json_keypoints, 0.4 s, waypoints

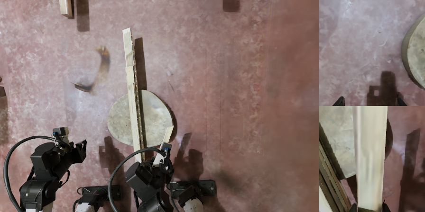R 201 -119 176, 29 -1 -96, -41 -91 -12, 24. L 288 204 178, 34 2 -94, 4 -100 0, 51. Camera 422 -251 903, -3 15 -99, -13 -98 -14
{"right": {"points": [166.4, -118.6, 290.4, 210.1, -99.6, 178.1, 192.4, -139.1, 173.0]}, "left": {"points": [246.2, 201.6, 290.8, 289.0, 168.4, 178.1, 286.2, 238.9, 178.3]}}

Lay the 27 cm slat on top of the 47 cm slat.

{"right": {"points": [141.2, -29.9, 280.9, 172.8, -5.4, 166.9, 171.5, -33.4, 164.1]}, "left": {"points": [247.2, 231.4, 283.4, 284.7, 196.8, 169.1, 287.2, 267.9, 170.6]}}
